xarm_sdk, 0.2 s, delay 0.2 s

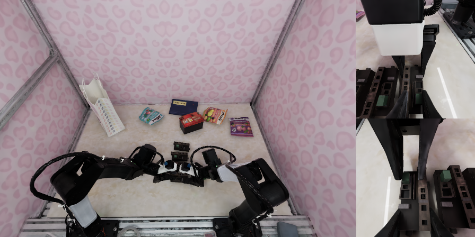R 216 -93 17, 6 78 -62, 100 -9 -1, 41. L 216 -35 51, -8 -85 -51, -99 10 -2, 24. Camera -121 -61 880, 65 0 -76, -1 -100 -1
right.set_servo_cartesian([216.2, -93.0, 17.1, -178.8, -51.7, 84.2])
right.set_gripper_position(373)
left.set_servo_cartesian([215.8, -34.6, 51.2, -178.0, -59.1, -97.6])
left.set_gripper_position(220)

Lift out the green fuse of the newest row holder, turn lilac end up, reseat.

right.set_servo_cartesian([207.3, -105.6, -3.2, -174.9, -45.8, 79.3])
right.set_gripper_position(0)
left.set_servo_cartesian([213.1, -32.5, 48.2, -180.1, -58.4, -95.9])
left.set_gripper_position(219)
